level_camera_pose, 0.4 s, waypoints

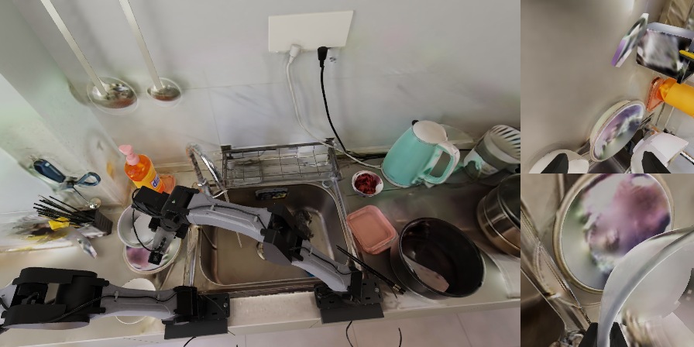R -304 754 324, -41 90 15, -88 -44 17, 11. L -580 755 156, 11 77 63, -9 -63 77, 59. Camera 902, -2 82 57, 100 3 0
R424688331459590515412456517011 L355689289511577563491437577059

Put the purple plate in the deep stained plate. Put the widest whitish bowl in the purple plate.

R422696329460591507409459512000 L338689276487589543464456582060
